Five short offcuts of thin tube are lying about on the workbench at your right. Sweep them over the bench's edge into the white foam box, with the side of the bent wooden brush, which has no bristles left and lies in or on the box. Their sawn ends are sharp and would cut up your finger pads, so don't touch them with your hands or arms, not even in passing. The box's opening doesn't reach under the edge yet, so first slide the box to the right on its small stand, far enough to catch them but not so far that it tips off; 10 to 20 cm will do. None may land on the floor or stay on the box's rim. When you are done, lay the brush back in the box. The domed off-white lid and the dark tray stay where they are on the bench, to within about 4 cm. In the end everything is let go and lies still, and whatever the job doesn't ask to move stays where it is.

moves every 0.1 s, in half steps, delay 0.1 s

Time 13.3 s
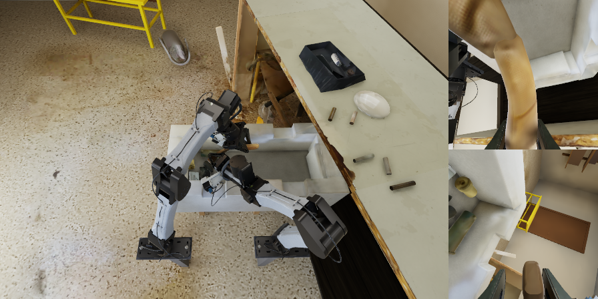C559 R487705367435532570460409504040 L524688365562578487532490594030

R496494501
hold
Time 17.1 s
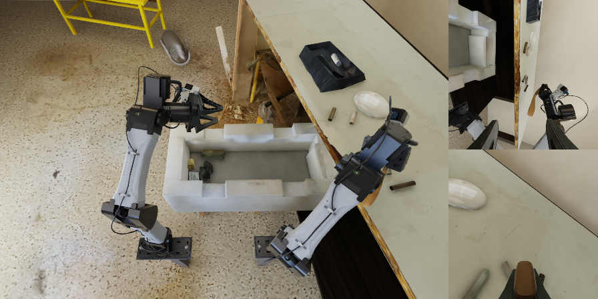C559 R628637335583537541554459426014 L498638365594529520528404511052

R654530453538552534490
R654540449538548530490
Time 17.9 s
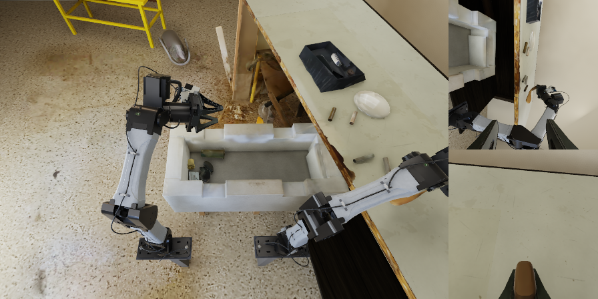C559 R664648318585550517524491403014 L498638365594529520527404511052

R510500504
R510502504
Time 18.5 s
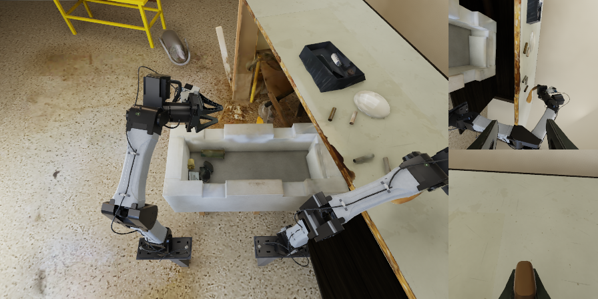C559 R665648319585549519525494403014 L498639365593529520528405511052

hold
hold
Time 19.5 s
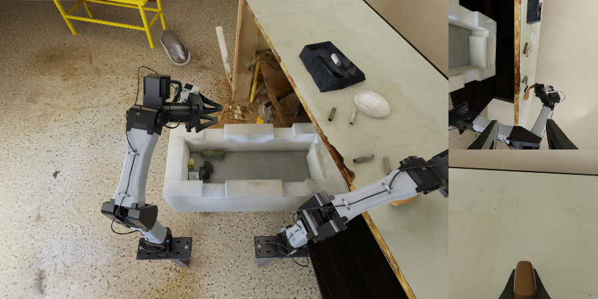C559 R668654320586547519525494403014 L498639365593529520528405511052

R467508535499504496490
R462510550
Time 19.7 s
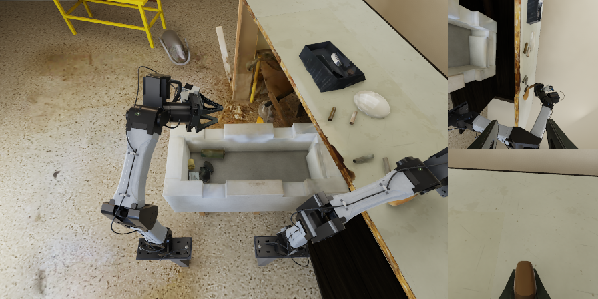C559 R666653323587545520525494403014 L498639365593529520528405511052

R463512554497508499490
R467512546497514499490
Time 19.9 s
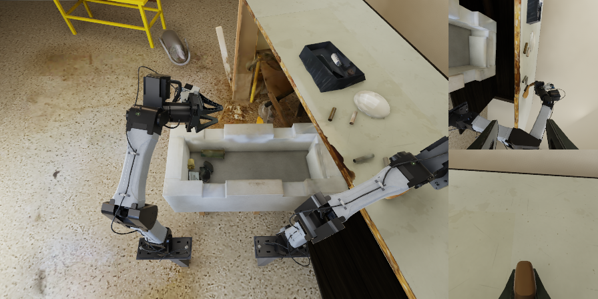C559 R663653330588544521526493404014 L498639365593529520528405511052

R468514539497520499490
R468516534498524501490
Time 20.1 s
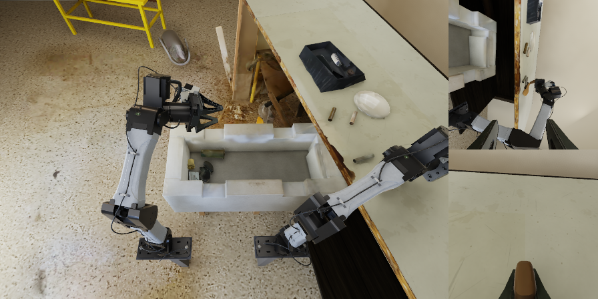C559 R661652334588543519524493403014 L498639365593529520528405511052

R473520528498528501490
R476522525496532501490
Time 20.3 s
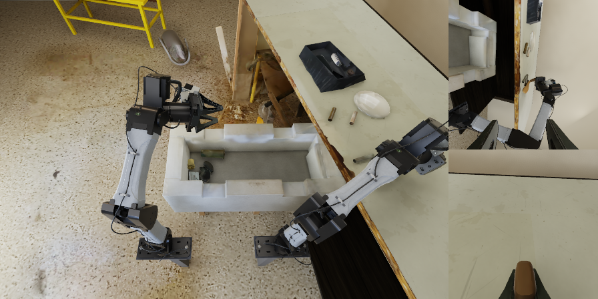C559 R659652338590541516520494402014 L498639365593529520528405511052

R479522523496534501490
R480516525497538499490
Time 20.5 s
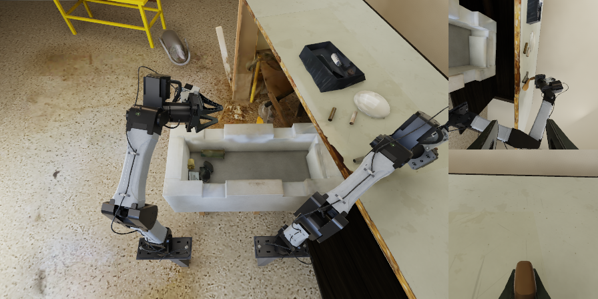C559 R657653341590542510515493401014 L498639365593529520528405511052

R482512525497538499490
R483508526499538498490
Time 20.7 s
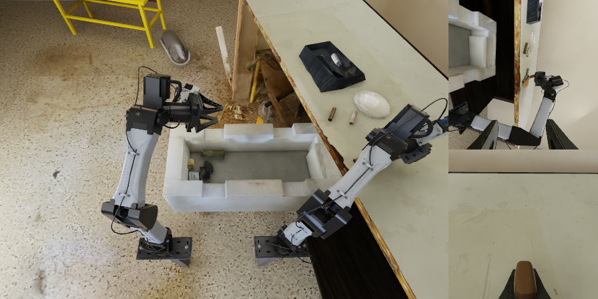C559 R655654345590543504508493401014 L498639365593529520528405511052

R487504533499530496490
R489500543500524494490
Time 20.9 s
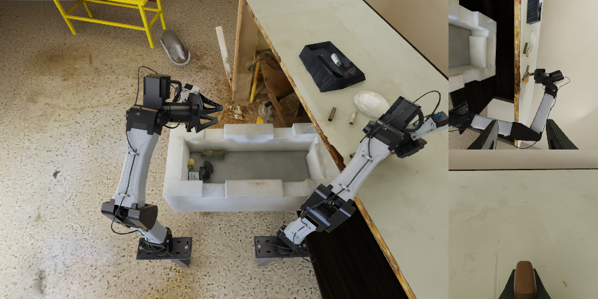C559 R654655349590543498501492400014 L498639365593529520528405511052

R492500561500508496490
R492500577499494496490
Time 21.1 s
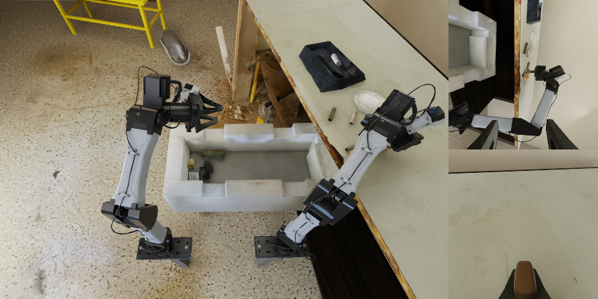C559 R654654354591542496499494400014 L498639365593529520528405511052

R493504552497494497490
R493506525493496499490
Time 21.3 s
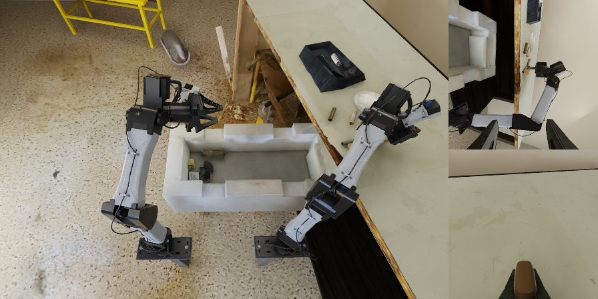C559 R654654360591541499502494400014 L498639365593529520528405511052

R494506507494500500490
R495506504494500500490
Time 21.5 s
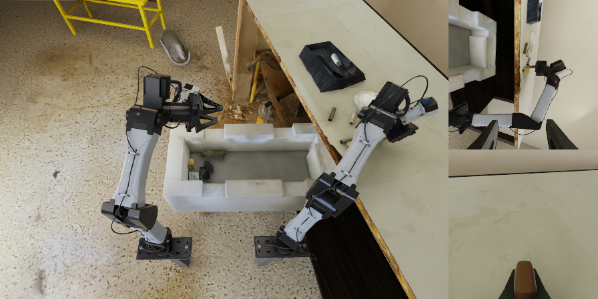C559 R654654360591541499502495400014 L498639365593529520528405511052

R495504504494500500490
R494506502494500500490
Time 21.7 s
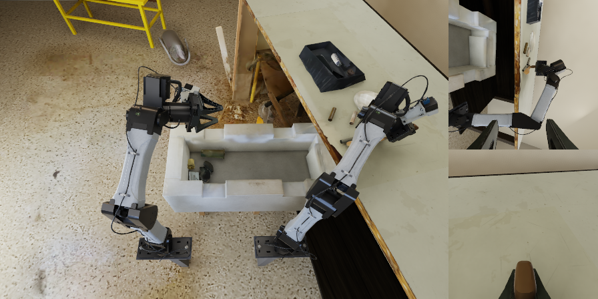C559 R654654360591541499502495400014 L498639365593529520528405511052

R494504502494502500490
R496506500
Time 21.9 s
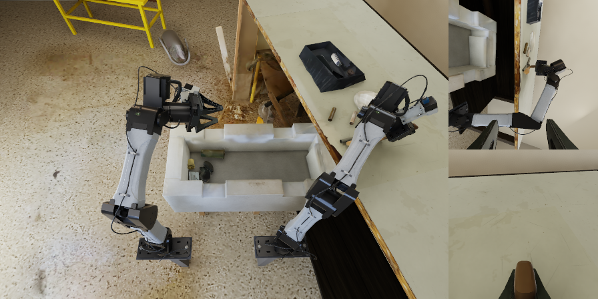C559 R653654361591541499502494400014 L498639365593529520528405511052

R499504498
R499504498
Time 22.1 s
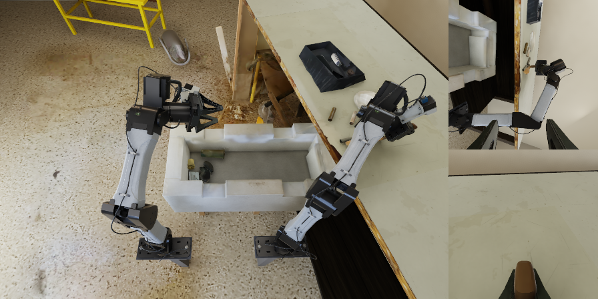C559 R653654361591541498501493400014 L498639365593529520528405511052

R499504498
R500504500
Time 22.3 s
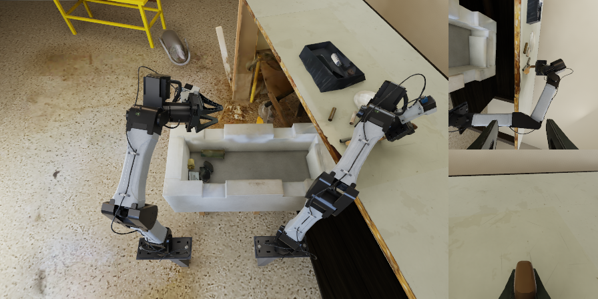C559 R653654360591541498501492400014 L498639365593529520528405511052

R500504500
hold
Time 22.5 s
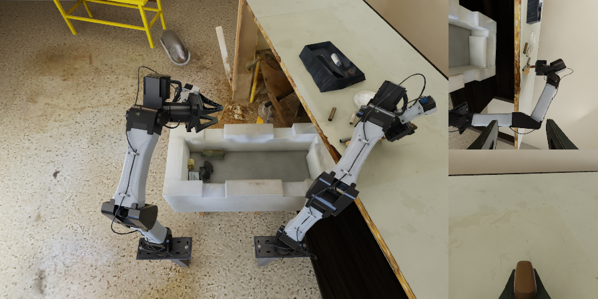C559 R653654360591541498501492400014 L498639365593529520528405511052

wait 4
R499504529498482501490
R498504559497464499490
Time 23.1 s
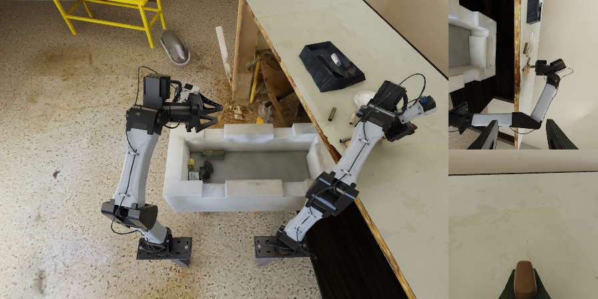C559 R653654361591541498502492400014 L498639365593529520528405511052

R486508598496436500490
R471512621493416503490
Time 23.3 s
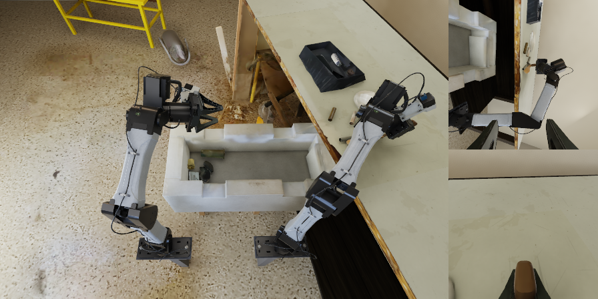C559 R654654370591539513517493402014 L498639365593529520528405511052

R449510630493406503490
R433504635494400502490
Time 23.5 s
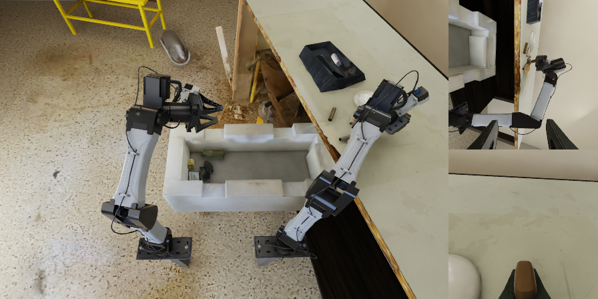C559 R651655380586540532538492408014 L498639365593529520528405511052

R414500629496398501490
R402496626498396501490
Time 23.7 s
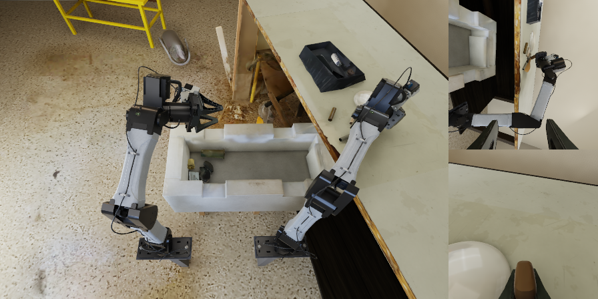C559 R648656387579541546553492416014 L498639365593529520528405511052

R387496616499398498490
R377494607501402497490
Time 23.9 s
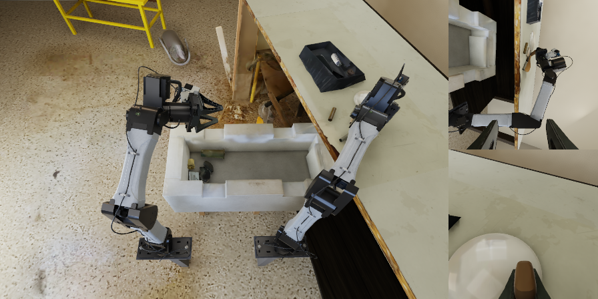C559 R641656396566542563572492431014 L498639365593529520528405511052

R369494592503410497490
R367492577504418499490
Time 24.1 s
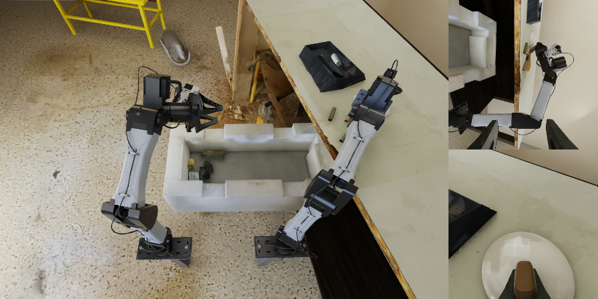C559 R632656403551543575585492447014 L498639365593529520528405511052

R370490557504432499490
R375490542504444499490
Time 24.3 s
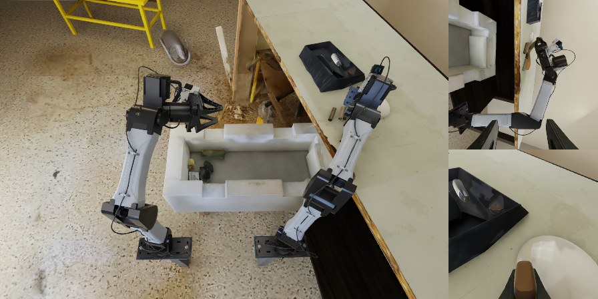C559 R623656409537542583592492463014 L498639365593529520528405511052

R383492525504456499490
R389490512504466499490
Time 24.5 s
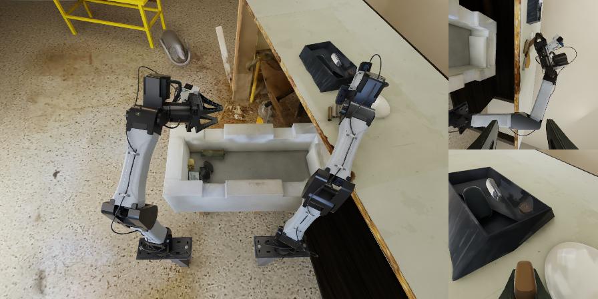C559 R614657412528543586596492473014 L498639365593529520528405511052

R393484502504472500490
R397482500506478500490
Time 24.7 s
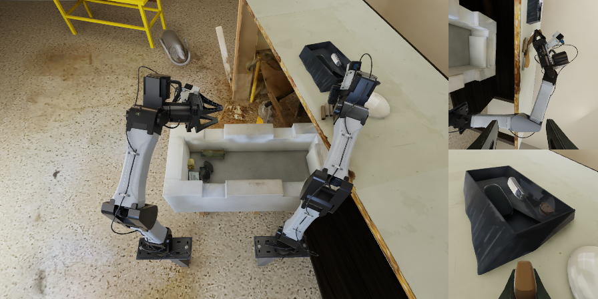C559 R606657414522543587597491479014 L498639365593529520528405511052

R404482498506482500490
R409480493506486500490
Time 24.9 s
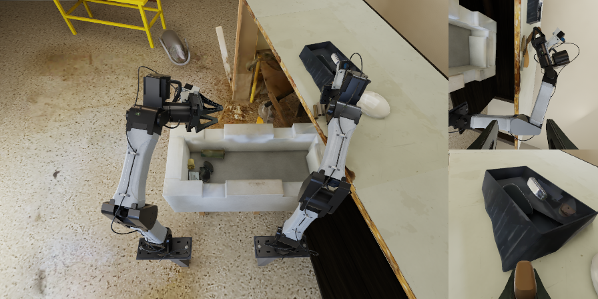C559 R598658415517543589599491485014 L498639365593529520528405511052

R415480491507490501490
R420478489507494501490
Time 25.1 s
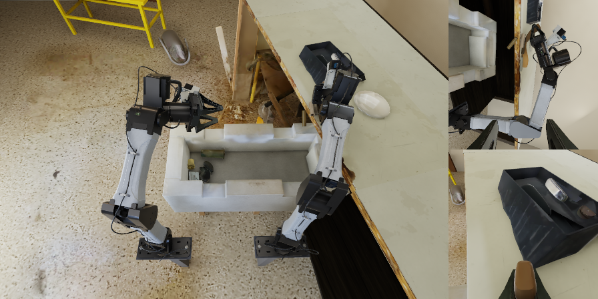C559 R591658416514543589599491489014 L498639365593529520528405511052

R422474484507498501490
R422468477507500501490
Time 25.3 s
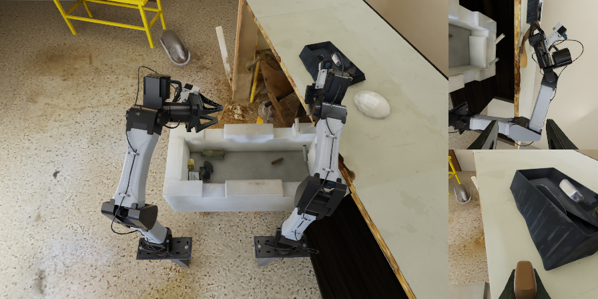C559 R584658416512544589599491491014 L498639365593529520528405511052

R452468476508502503490
R480468476510504503490
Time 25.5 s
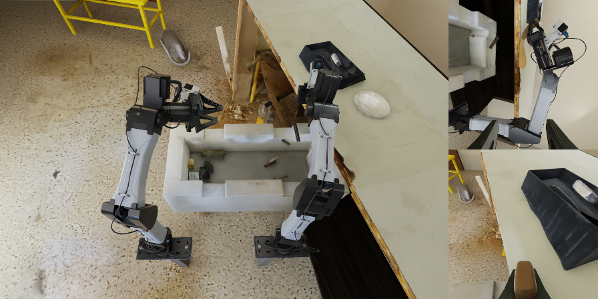C559 R577658416511543589599491492014 L498639365593529520528405511052

R499472477507504501490
R502474478507502501490
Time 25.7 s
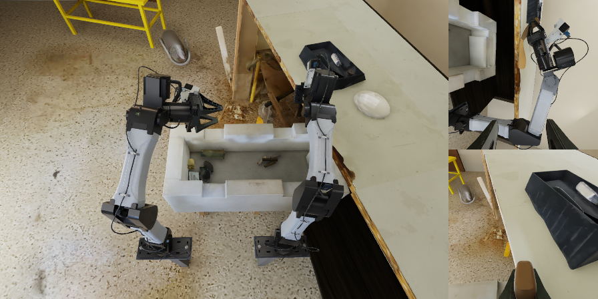C559 R578657416513543589599491490014 L498639365593529520528405511052

R501472480507500501490
R499472481507500501490
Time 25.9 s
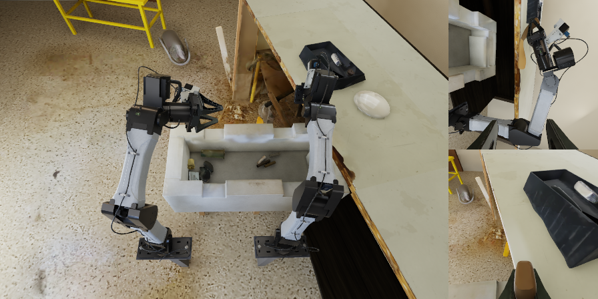C559 R578657415513543589599491490014 L498639365593529520528405511052

R500476483507500501490
R497484488
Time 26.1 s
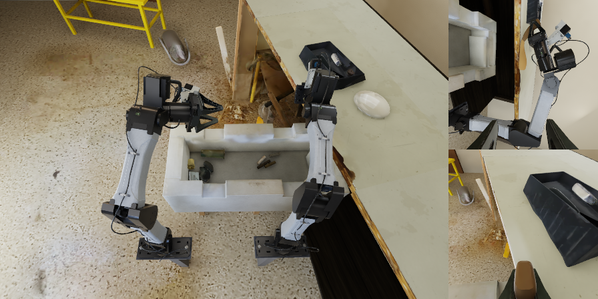C559 R578655414513541590599491490014 L498639365593529520528405511052

R499496496
hold
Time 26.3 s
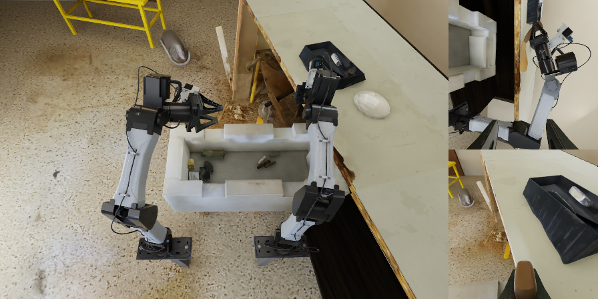C559 R577654413513541590599492489014 L498639365593529520528405511052

R500504504
hold
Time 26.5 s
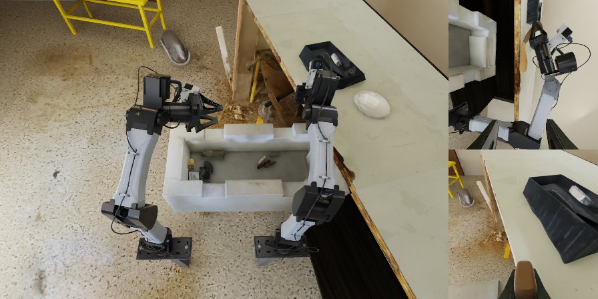C559 R577654413513541590599492489014 L498639365593529520528405511052

hold
hold
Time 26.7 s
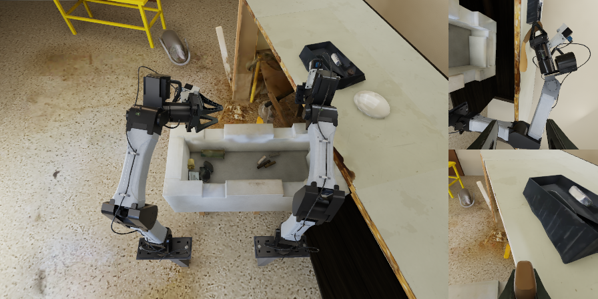C559 R577654413513541590599492490014 L498639365593529520528405511052

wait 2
R457528496491512499490
R418556488485524500490
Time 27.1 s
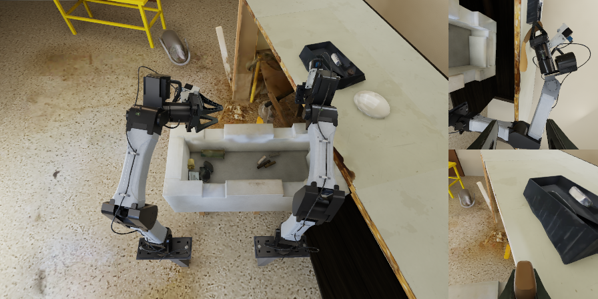C559 R576654413513541590599492489014 L498639365593529520528405511052

R401594479477542496490
R421612469475558493490
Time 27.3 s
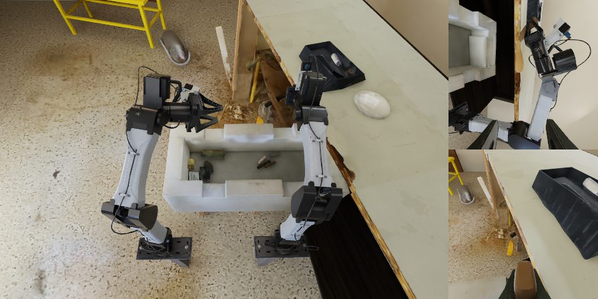C559 R563662413515547587599491488014 L498639365593529520528405511052

R451618464480570487490
R465626467482576481490
